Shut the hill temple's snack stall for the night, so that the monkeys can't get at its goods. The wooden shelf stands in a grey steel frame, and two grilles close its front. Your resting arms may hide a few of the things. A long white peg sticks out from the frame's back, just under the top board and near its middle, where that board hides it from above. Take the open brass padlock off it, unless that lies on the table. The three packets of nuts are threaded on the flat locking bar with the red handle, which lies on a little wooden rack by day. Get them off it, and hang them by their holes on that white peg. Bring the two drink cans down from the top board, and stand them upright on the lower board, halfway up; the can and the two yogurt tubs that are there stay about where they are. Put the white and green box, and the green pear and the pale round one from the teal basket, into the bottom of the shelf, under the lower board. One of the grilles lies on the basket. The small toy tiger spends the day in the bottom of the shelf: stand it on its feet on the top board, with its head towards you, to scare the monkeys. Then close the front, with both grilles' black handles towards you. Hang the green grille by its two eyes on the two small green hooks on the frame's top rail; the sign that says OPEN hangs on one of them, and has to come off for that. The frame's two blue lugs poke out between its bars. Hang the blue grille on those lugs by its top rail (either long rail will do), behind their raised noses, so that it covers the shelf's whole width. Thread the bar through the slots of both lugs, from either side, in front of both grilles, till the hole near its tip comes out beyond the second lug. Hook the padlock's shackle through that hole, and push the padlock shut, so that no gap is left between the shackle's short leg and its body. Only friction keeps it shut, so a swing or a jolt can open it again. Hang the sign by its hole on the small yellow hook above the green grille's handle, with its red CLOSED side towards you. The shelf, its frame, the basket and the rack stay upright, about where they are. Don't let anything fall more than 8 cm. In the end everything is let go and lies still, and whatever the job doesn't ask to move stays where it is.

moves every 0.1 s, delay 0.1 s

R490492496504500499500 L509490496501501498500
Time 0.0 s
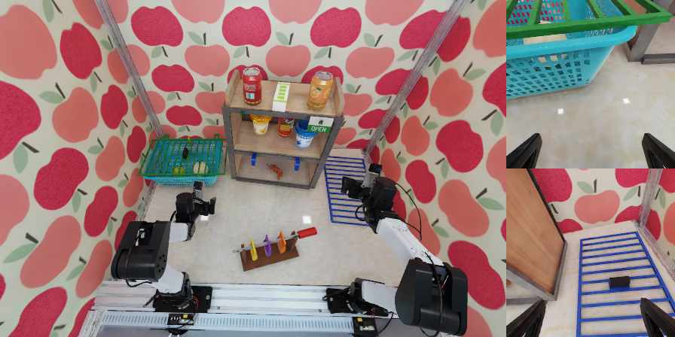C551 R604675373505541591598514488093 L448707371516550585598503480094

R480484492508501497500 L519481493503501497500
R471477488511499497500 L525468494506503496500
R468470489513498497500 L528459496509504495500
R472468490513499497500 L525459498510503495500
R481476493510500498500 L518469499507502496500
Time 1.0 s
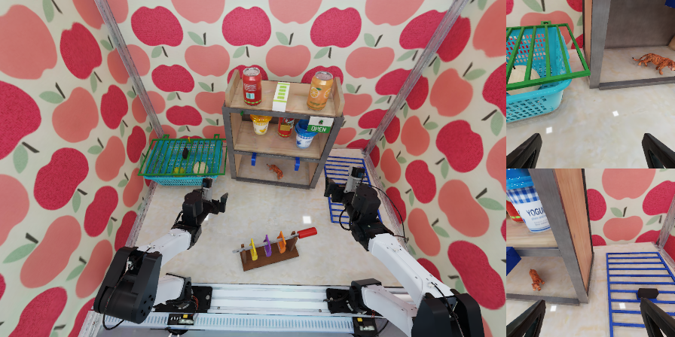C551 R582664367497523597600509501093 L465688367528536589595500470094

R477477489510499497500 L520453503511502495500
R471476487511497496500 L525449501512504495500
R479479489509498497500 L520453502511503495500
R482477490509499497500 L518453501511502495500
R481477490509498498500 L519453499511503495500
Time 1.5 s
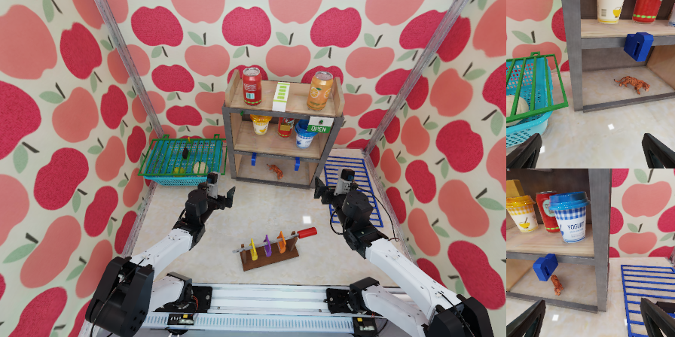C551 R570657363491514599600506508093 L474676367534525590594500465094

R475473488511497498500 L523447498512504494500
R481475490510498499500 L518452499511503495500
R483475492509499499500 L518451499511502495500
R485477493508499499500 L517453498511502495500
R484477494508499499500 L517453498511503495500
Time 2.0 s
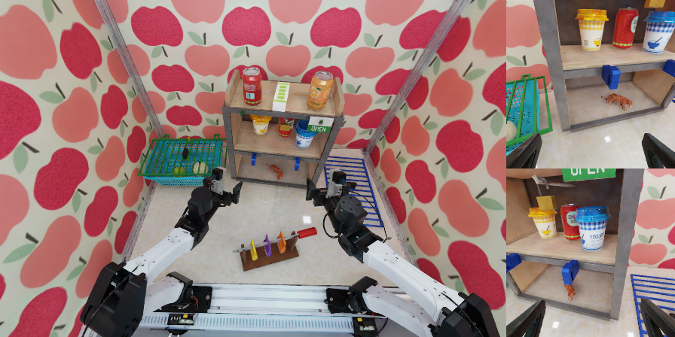C551 R560652359486507599599503514093 L482664366540515590591500459094

R486477495507499499500 L514454498511502495500
R490478497507500500500 L511459498510501495500
R490480498506499500500 L510463497509502496500
R491482497505499500500 L508465497509502496500
R490484497504498500500 L507466498509502496500
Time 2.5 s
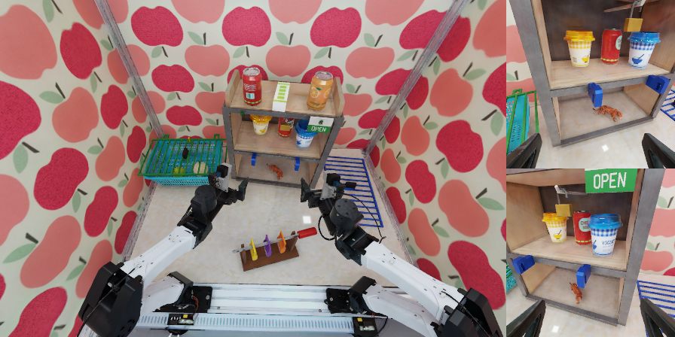C551 R555650357483503598598500517093 L487656365544509589590500456094

R491484497504498501500 L508467497508502496500
R492484497504499501500 L507467497508502496500
R492485497504499501500 L507467497508502496500
R492485497504498501500 L506468497508501496500
R494485499504499501500 L506470497508501497500
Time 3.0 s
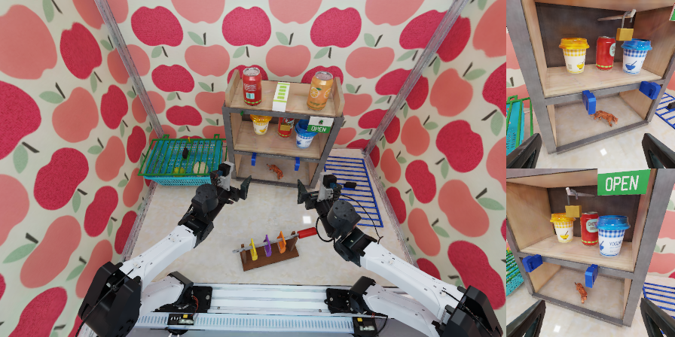C551 R551649355479502598598500521093 L490652364546506589589500454094

R496486500504500501500 L504472498507501497500
R497486500504500501500 L501474499507500497500
R498486500503500500500 L500475499507500497500
R499486500503500501500 L500477499506500497500
R499487500503500501500 L500477499506500497500
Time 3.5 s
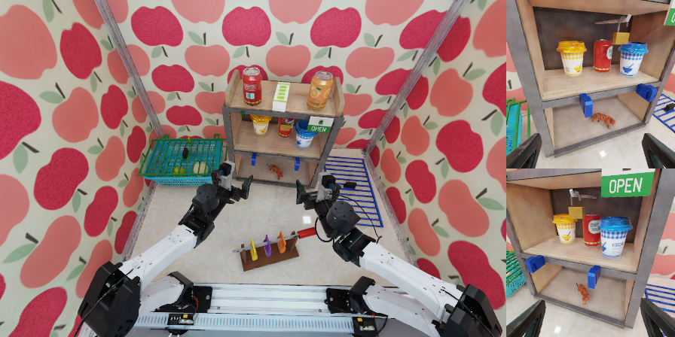C551 R550649355479501598598500521093 L491651364547505588588500453094

R499487500 L500476499506500497500
R499487500 L500477499506500497500
R499487500 L500477499507500497500
R499487500 L500477499506500497500
R499487500 L500476499506500497500
R499489500 L500477499506500497500
R499492500 L500477499506500497500
R500496500 L500477499506500497500
R500497500 L500477499506500497500
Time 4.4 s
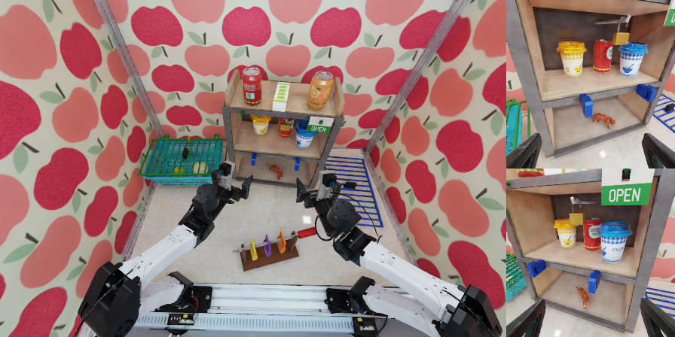C551 R550646356479499598598500521093 L491651364547505588588500453094

R500498500 L500477499506500497500
R500498500 L500479499506500497500
R500498500 L500483499505500498500
R500498500 L500490499503500499500
R500498500 L501496499
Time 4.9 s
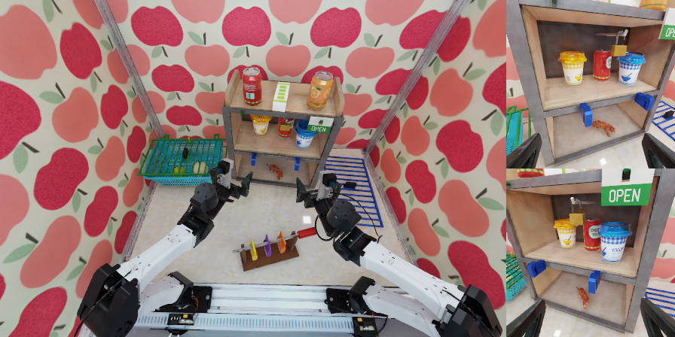C551 R550646356479499598598500521093 L491646364547500589589500453094

R500498500 L501497499
L501497499
L500497499
L500497499
L500497499
L500497499
L500497499
L500498500
L501498500
hold
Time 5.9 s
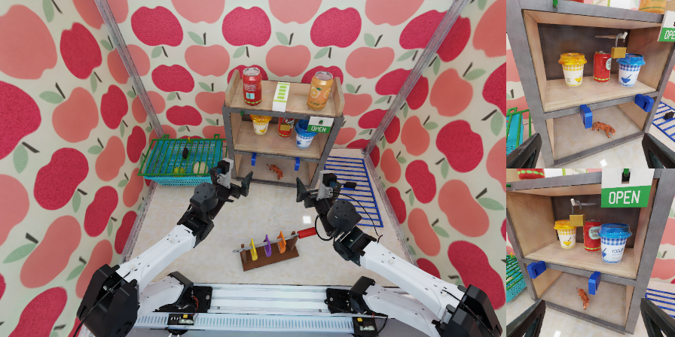C551 R550645356479498598598500521093 L491645364546499589589500454094

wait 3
R497495508502503501465 L500496509499497501494
R495489516503507502465 L499492518498493503494
R490489525503509501482 L502483525498491503500
R488491528503510501500 L504483528497490503500
R489494526503510501500 L503489525496491503500
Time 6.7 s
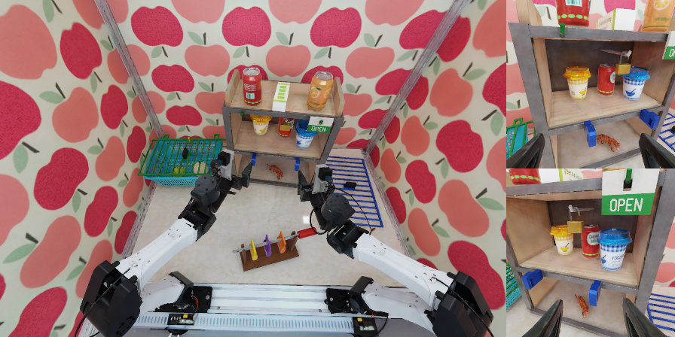C551 R547642363486496599599500514059 L492634370541494591591501459088

R487496527502510501500 L503489525496491503500
R485495529502509500500 L503488525496491504500
R483495531502509500500 L505486526496491504500
R482497531502509500500 L506485527497491503500
R482499531502509500500 L506486527497491503500
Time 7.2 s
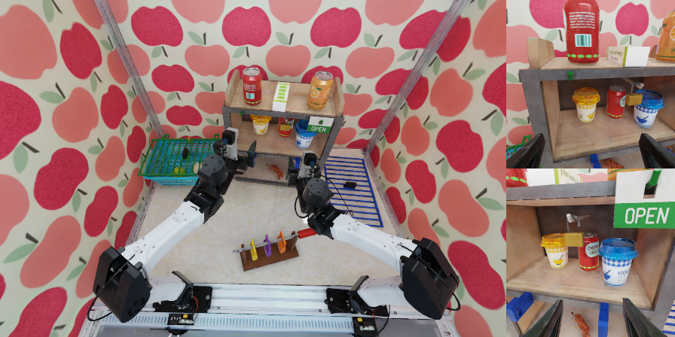C551 R539640376496493600600500504059 L494619378531490594595501469088

R484501526501508500500 L506492525496492503500
R485501525501508499500 L506492525496492504500
R484501525501508499500 L506490526496492504500
R488503519501506499500 L505498522496494504500
R488506518500505499500 L506500521496494504500
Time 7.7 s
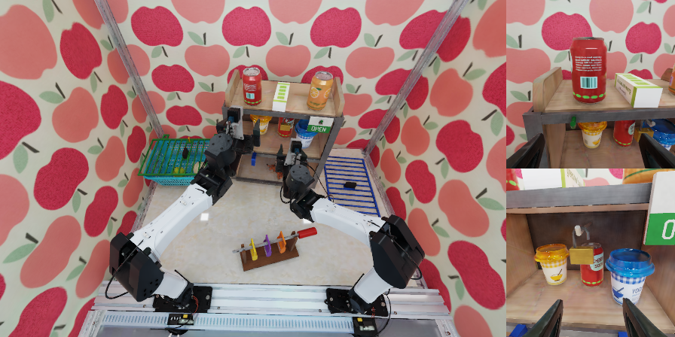C551 R532637387506489599600501495059 L497605386522485596597501478088

R489508516500504499500 L506503521495495504500
R489506514500503499500 L507506520495496504500
R493509508 L507506518495496503500
R497510503498501498500 L506508517495496503500
R497509501 L507508517495497503500
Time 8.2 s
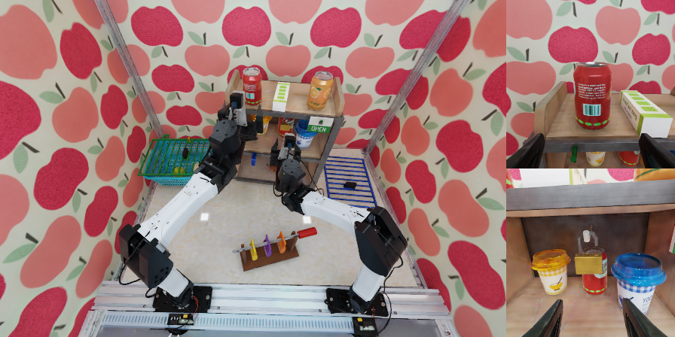C551 R530637391510487599600502491059 L497598390517483597598500483088

R497509501 L506510515496497503500
R497509501 L506512512495498504500
R497509501 L506513511495499503500
R496509501 L506513511496499503500
R497509501 L506513511496499503500
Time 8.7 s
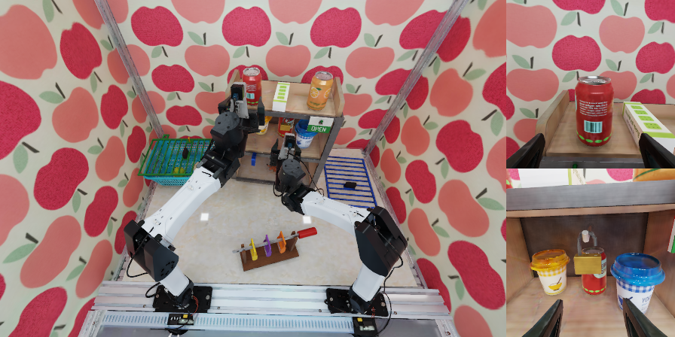C551 R530637391510487599599502490059 L497593392514480597599499486088

R497509502 L507514511496500503500
R497509502 L507514511496500503500
R497509502 L507517510495500503500
R497509502 L507519511495500503500
R497509502 L508522511494500504500
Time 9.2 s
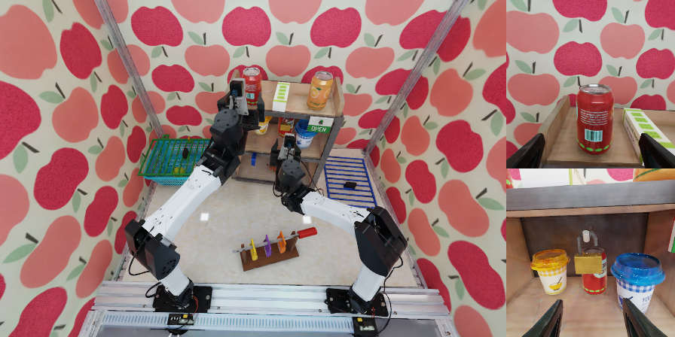C551 R530637391510488599599502490059 L497590392513478597599498487088

R498508502 L508522511494500504500
R499505501 L508522511494500504500
R499502500 L507521510494500504500
L507521510495500504500
L507521510495500504500
L507521510495501503500
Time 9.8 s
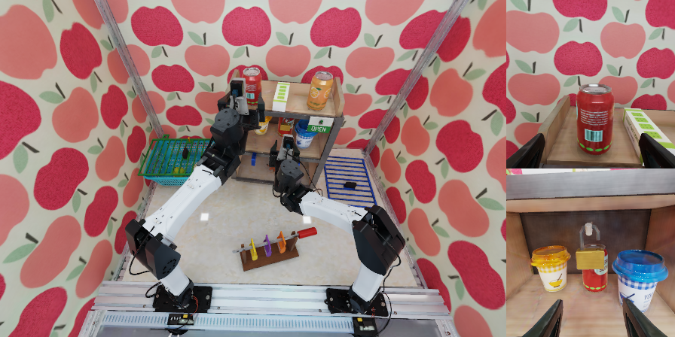C551 R530639391510488599600501490059 L497590392512479597599499487088

L507521510495501503500
L507521510495501503500
L507521510495501503500
L507521510495501503500
L507521510495501503500
L507521510495501503500
L506518508495501503500
L504513505496500502500
L502508502
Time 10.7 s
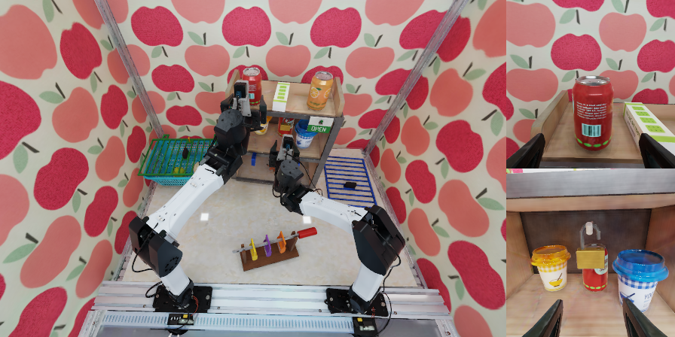C551 R530639391510489599600501490059 L499594395513482598599501487088

L501505501
L501504501
L501504501
L501504501
L501504501
L501504501
L501503501
L501503501
L501503501
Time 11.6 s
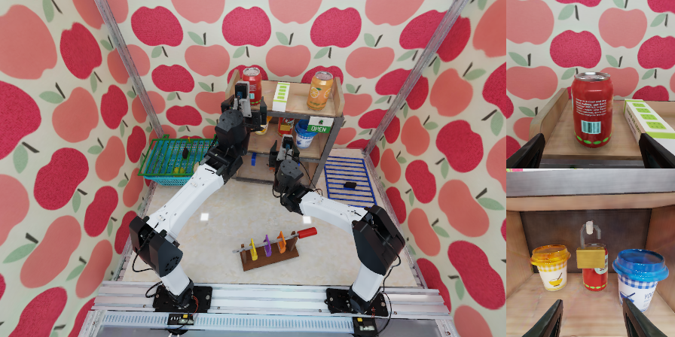C551 R530639391510489599600500490059 L499595395513484598599501487088

hold
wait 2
R502499511498500499500
R503498521496499498500
R504493528497499499500
R505491530
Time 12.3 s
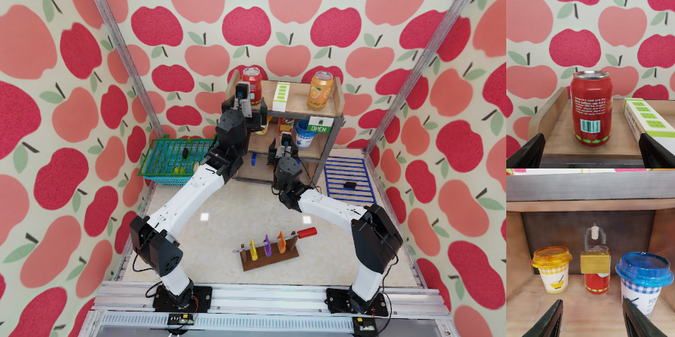C551 R529637394509490599600499490059 L499595395513484598599501487088

R504494526
R501498520498499500500
R500502514
R501504511
R502502511
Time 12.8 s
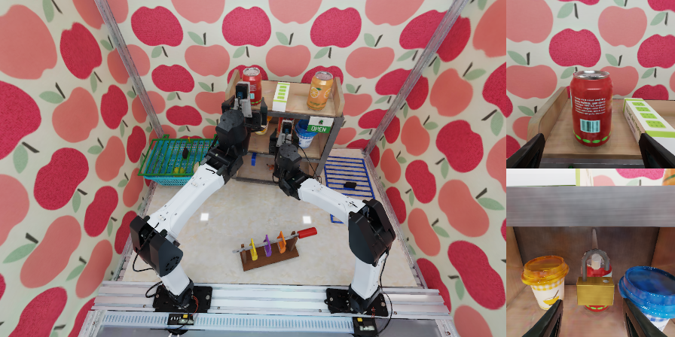C551 R530634402510491599599498490059 L499595395513484598599501487088

R503499511501500502500
R503497511502500503500
R503497510502500503500
R504497508502500503500
R504496505502500503500
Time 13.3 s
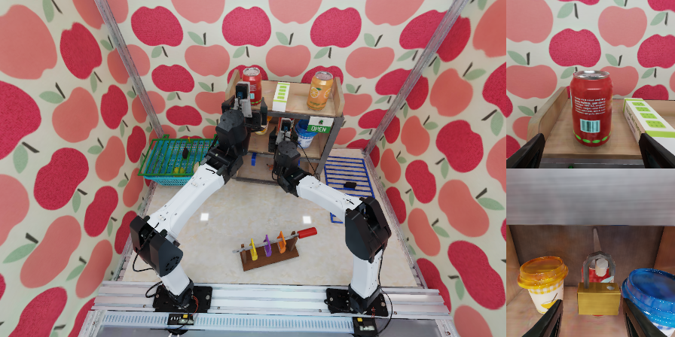C551 R530634406511491599599498489059 L499595395513484598599501487088

R504497504
R503497503
R503498503
R503498503
R503498503
R504498503
R504498503
R503498503
R503498503
R504498503
R504498503
R504498503
R503498503
R504498503
R503498503
R502498502
R501498502
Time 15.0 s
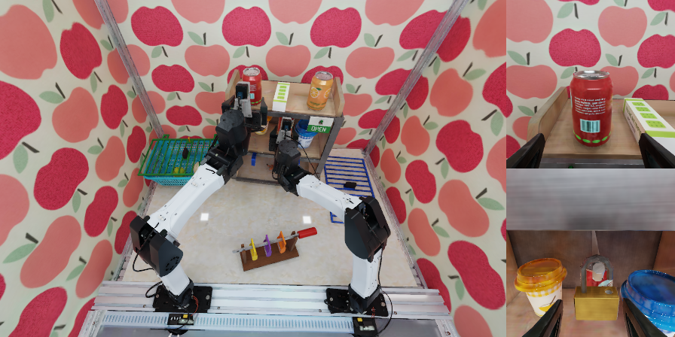C551 R530634406511490599599498488059 L499595395513484598599501487088

R502498502
R501498502
R502498502
R502498502
R502498502
R502498502
R502498502
R501498501
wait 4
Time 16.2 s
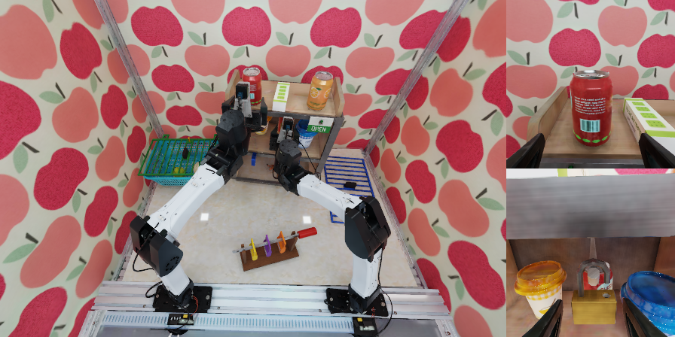C551 R531633406511489599599501489059 L499596395513484598599501487088

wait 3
R500500500500500500460
R500499500500500500460
R501496499500500500461
R501493499500500500463
R501490498500500500463
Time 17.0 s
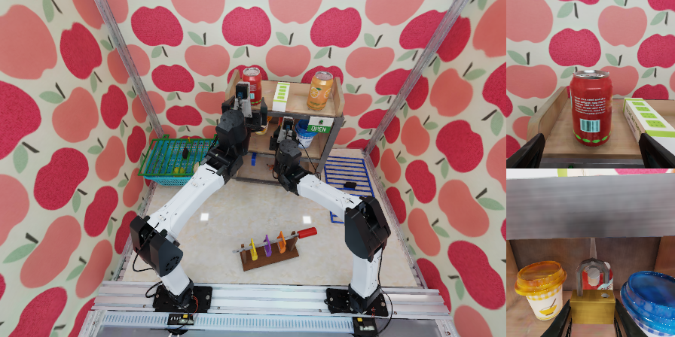C551 R531633406511490599599501489038 L499596395513484598599501487088

R502487497500500500463
R502488497
R502486496
R501483494
R501480493502500502490
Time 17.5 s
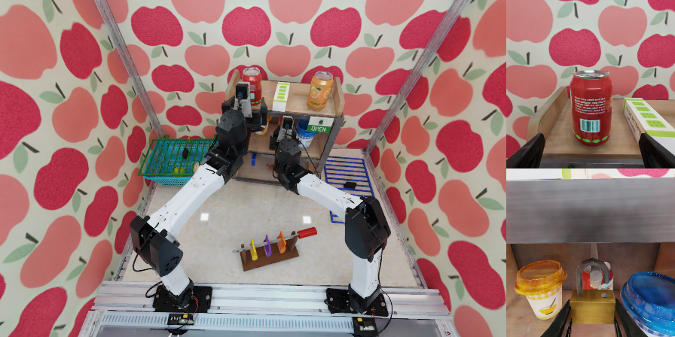C551 R530633407511491599599499489038 L499596395513484598599501487088

R501478491503500502490
R502477490503500502490
R503477491503500502490
R504480489503501502490
R503482487502501501490
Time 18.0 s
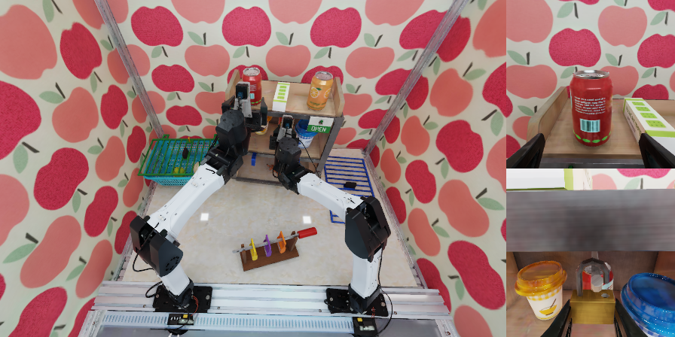C551 R530633407511491599599499489038 L499596395513484598599501487088

R503484485
R503486483
R504484482
R504482480503501501490
R504479480504501502490
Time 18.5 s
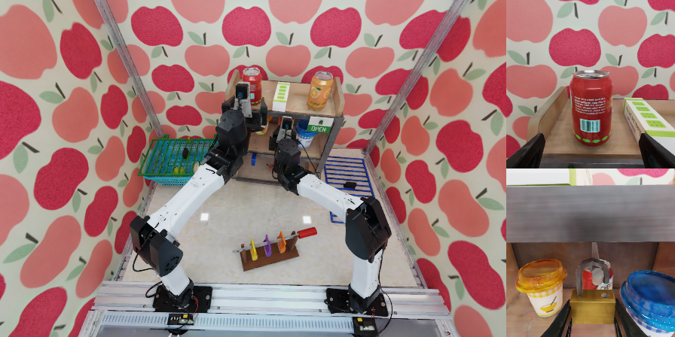C551 R530633405512492599599499488038 L499596395513484598599501487088

R504480479504500502490
R504480479504500502490
R505481480503501501490
R504483479503501501490
R502484478
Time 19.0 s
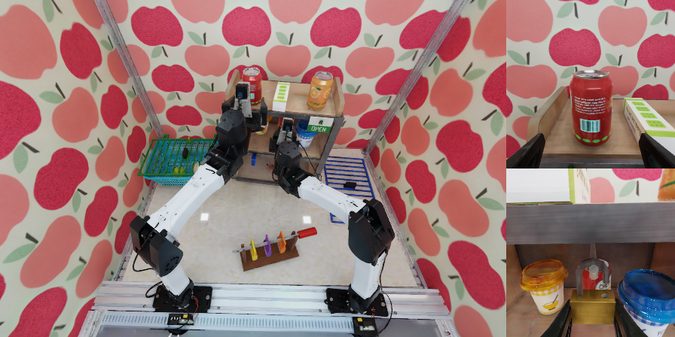C551 R530632403512490599599500488038 L499596395513484598599501487088

R501486479
R502487480
R507487481
R509485482502502501490
R507482481
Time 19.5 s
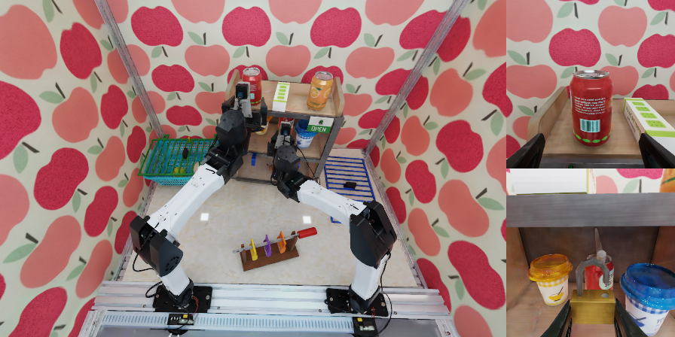C551 R528634399510492599599499490038 L499596395513484598599501487088

R506482481502501501490
R506484481
R506486484
R505487487
R506487488
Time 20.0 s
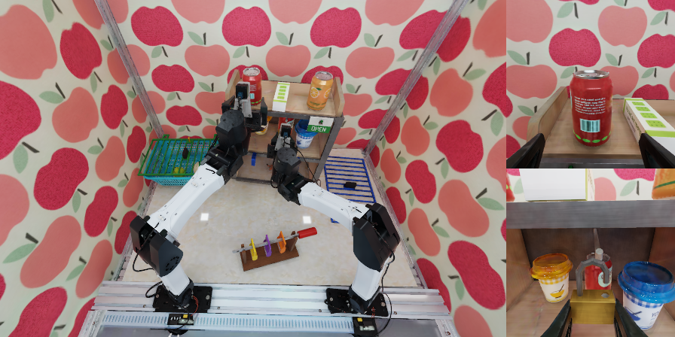C551 R528633396511492599599500489038 L499596395513484598599501487088

R506487488
R506487489
R506486489
R506486489
R506486489
R506486489
R506486489
R506486489
R505487491
R504489494
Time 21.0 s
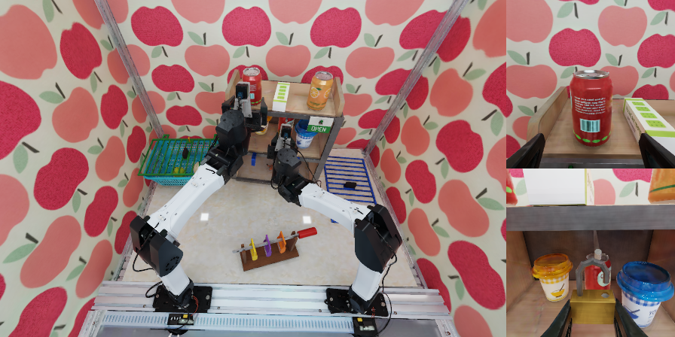C551 R528632395511491599599500489038 L499596395513484598599501487088

R503496498
hold
R501502500
R501502500
hold
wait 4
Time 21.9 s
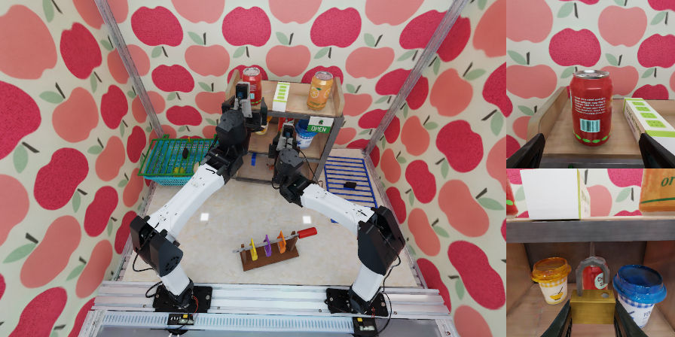C551 R529630393512490599599500488038 L499596395513484598599501487088

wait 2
R500503489499500501490
R500508478498500501490
R496516475494500501490
R493520479491500502490
R490526490487501503490
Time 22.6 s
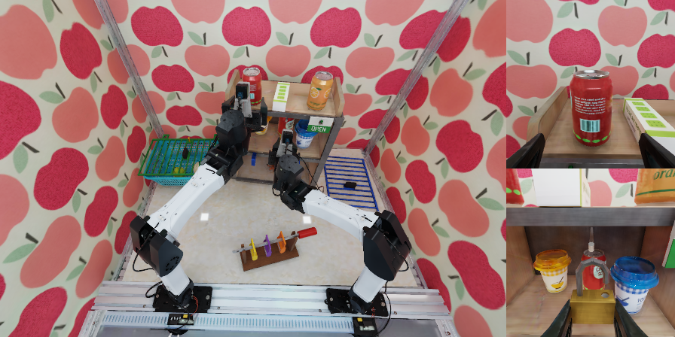C551 R528632387511493599599499489038 L499596395513484598599501487088

R489535497483502503490
R487542499480502503490
R485544498478502504490
R481555496475501504490
R479566494471500503490
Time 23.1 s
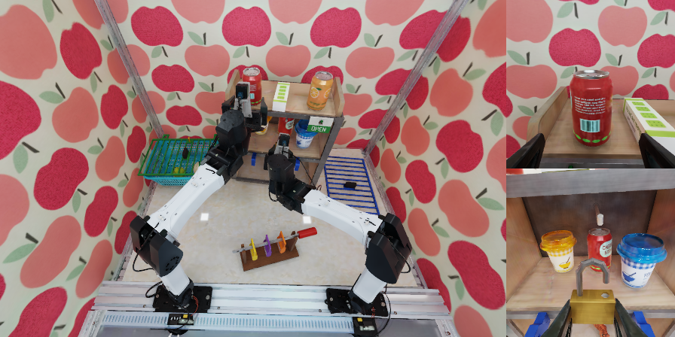C551 R524640384510513599599505489038 L499596395513484598599501487088

R484559495476500501490
R486559492475500502490
R487558488474501503490
R488547490479501503490
R487550486477502502490
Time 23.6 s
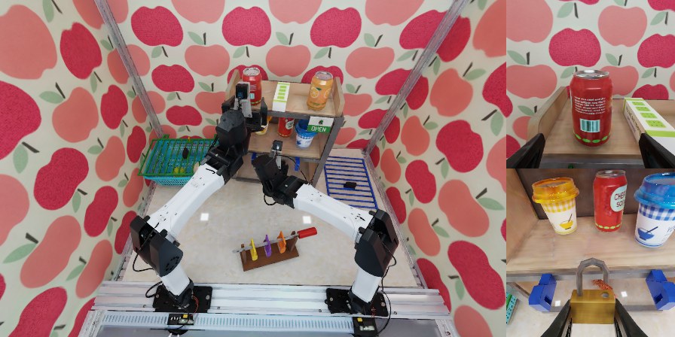C551 R519654382508536593599506489038 L499596395513484598599501487088

R488555483474502502490
R490546487478503501490
R491550482476503501490
R491553478474504501490
R493543482479503501490
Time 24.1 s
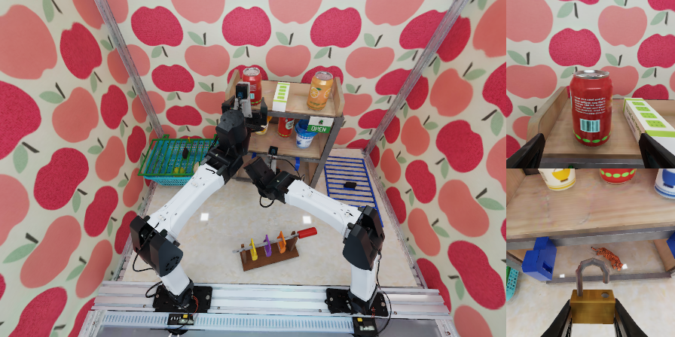C551 R514668377506560580598510485038 L499596395513484598599501487088

R493547478477504500490
R493549474474504500490
R488551471471505501490
R488555466468505501490
R489556463467504500490
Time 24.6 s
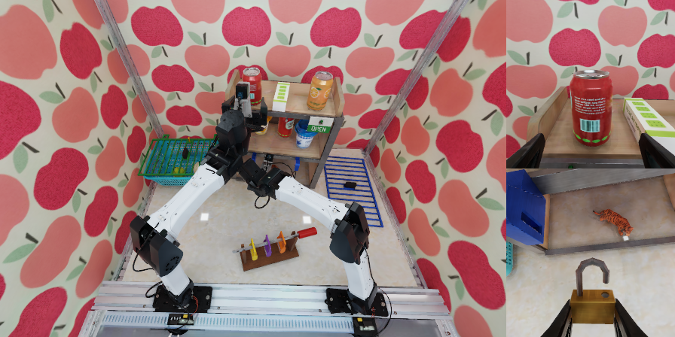C551 R508680370503579562597512480038 L499596395513484598599501487088

R491555460466504500490
R493552463467505500490
R495550465467506500490
R496548469469505499490
R498546472471505498490
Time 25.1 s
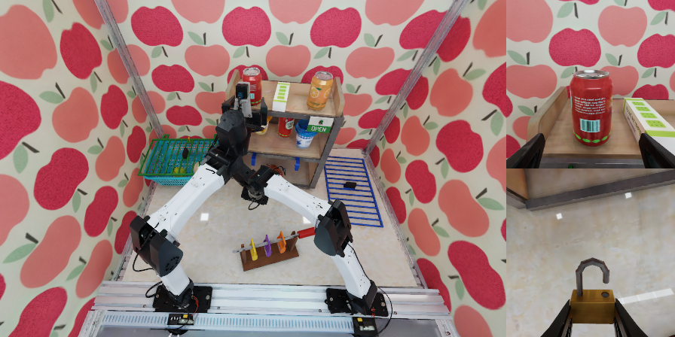C551 R502692361497593536596512475038 L499596395513484598599501487088

R498542476475503498490
R499538480479503498490
R502536486485503497490
R504534490490503496490
R506533494493503496490
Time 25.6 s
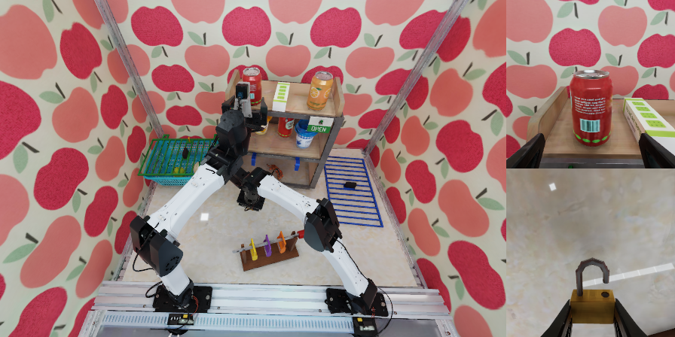C551 R497702356492598517595512472038 L499596395513484598599501487088

R509534493493502494490
R511532492493502493490
R512528493493502493490
R513529492493502493490
R514530491493502492490
